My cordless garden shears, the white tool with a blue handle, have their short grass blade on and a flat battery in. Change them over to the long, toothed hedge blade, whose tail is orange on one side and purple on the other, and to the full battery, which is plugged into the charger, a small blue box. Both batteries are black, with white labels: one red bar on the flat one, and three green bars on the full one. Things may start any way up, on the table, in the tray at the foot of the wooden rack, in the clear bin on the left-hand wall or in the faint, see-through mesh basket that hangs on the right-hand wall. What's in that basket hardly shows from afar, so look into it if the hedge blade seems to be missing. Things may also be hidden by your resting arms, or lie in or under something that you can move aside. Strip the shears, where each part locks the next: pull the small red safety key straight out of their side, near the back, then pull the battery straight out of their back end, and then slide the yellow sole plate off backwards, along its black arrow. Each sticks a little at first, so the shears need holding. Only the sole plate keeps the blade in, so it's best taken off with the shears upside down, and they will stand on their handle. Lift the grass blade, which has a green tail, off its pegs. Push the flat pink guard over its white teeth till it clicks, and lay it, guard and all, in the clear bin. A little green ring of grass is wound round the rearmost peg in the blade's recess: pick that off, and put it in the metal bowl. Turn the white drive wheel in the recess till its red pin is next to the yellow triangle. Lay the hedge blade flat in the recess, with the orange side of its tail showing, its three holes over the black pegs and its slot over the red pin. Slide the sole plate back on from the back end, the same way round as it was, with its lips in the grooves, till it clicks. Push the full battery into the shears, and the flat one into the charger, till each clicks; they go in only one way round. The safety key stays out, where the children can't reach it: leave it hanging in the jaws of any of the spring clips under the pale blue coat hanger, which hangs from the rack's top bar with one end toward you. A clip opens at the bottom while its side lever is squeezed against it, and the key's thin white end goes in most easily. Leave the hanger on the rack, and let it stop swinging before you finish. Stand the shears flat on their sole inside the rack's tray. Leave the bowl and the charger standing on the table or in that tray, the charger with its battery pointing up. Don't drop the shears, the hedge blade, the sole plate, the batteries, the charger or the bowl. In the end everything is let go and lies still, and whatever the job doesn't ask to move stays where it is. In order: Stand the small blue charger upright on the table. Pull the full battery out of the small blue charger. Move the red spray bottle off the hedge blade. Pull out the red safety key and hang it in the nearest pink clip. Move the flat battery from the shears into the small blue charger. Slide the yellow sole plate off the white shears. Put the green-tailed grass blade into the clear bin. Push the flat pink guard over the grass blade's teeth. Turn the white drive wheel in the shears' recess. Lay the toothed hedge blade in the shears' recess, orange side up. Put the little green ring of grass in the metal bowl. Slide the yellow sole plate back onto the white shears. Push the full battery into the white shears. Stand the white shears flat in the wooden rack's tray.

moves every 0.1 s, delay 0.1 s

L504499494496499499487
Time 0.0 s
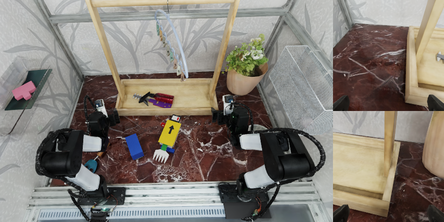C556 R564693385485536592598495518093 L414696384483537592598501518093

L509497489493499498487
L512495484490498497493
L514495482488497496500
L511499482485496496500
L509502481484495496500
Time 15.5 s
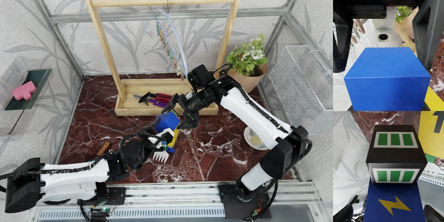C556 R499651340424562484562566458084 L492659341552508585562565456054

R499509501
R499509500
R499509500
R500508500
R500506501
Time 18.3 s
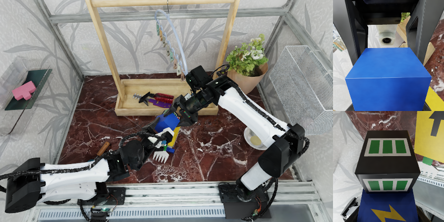C556 R499654340426565483565563457054 L492657342552506585564564457068

R498495501 L498511500499500504500
R497495501501501503490 L497513500498499505500
R497495501501501503490 L498513499498499505500
R497495501501501503490 L497513500498499504500
R498495501 L497513500498499504500
R498495501 L490512487498500504500
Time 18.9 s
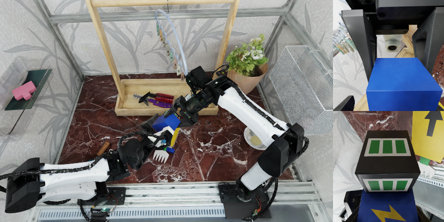C556 R499654340426565483565562457054 L492655342552504585564563457080

R499496500 L484510473498500504500
R499496499 L481506471
R501497497506498498490 L477500472496496501500
R503498495511496495490 L474502474492493502500
R503498495514495494490 L475505477490491503500
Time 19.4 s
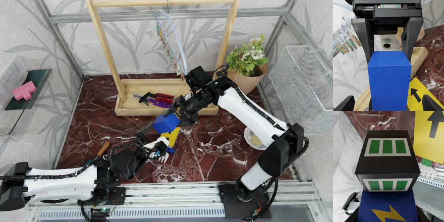C556 R498654341426565484565563457054 L488655331555506583563563454080

R505500495518494491490 L474496492490491502500
R508501496521494488490 L473488509489490502500
R509502496524493486490 L472483516489491502500
R510502497526493485490 L475482515488493502500
R511501500525494486490 L478481515488497502500
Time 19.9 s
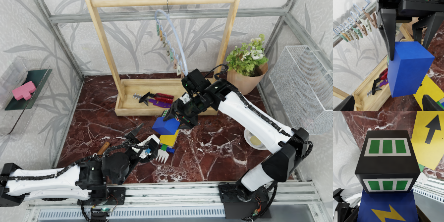C556 R499655337433574492573564476054 L479649329548515587567557453080

R511501503523495486490 L479481517487499502500
R511502505521496487490 L479480518486501502500
R511504505522495486490 L489490508489503502500
R511503504525495485490 L499500499492505503500
R512502504527494484490 L507511494494506504500
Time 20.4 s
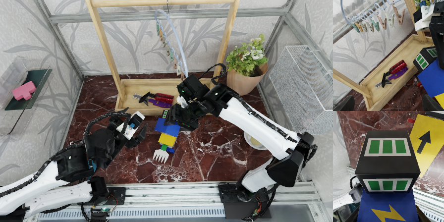C556 R500655336443582505582557497054 L469637337542523588572551452080

R513503506528494484490 L505509496496504503500
R514504510528495484490 L504503497497502500500
R513504513529496483490 L502500498
R511502516530496484490 L502499499
R509499518532496485490 L501497500
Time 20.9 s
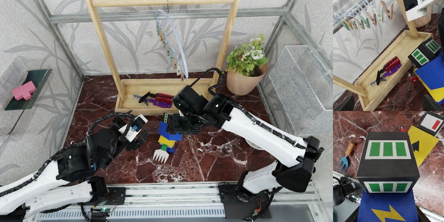C556 R503657332455587521589542520054 L470641335545529584567551446080

R510497521532496486490 L500496500
R510495522533496486490 L500497500
R509493524533496486490 L500498500
R509492525534497486490
R508490526534497486490
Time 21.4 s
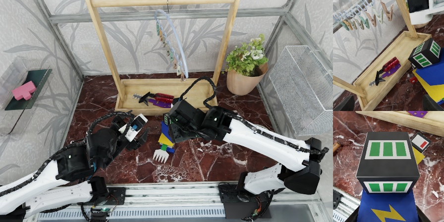C556 R505660333464584540590520540054 L471640335546529584568550446080

R509489527534497487490
R508487528535498487490
R509486529535498487490
R508484529535498487490
R508482530535498488490
